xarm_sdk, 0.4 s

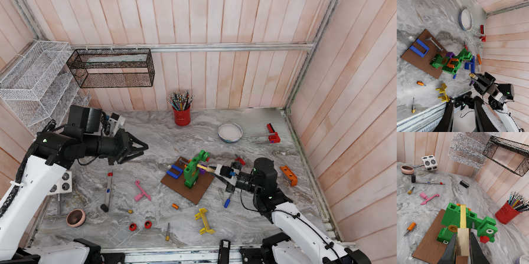R 248 -110 195, 45 88 -18, 85 -36 37, 14. L 264 113 316, 34 -71 -62, 9 -63 77, 24. Camera -115 -55 858, 63 -1 -77, -3 -100 -1
right.set_servo_cartesian([247.9, -110.3, 195.4, 115.5, -65.7, 129.4])
right.set_gripper_position(109)
left.set_servo_cartesian([263.7, 113.5, 316.0, 128.8, -8.8, 18.8])
left.set_gripper_position(190)

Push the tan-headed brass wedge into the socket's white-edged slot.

right.set_servo_cartesian([247.4, -118.9, 105.4, 164.2, -64.8, 77.1])
right.set_gripper_position(0)
left.set_servo_cartesian([247.6, 188.9, 270.2, 156.8, -37.6, -5.8])
left.set_gripper_position(187)
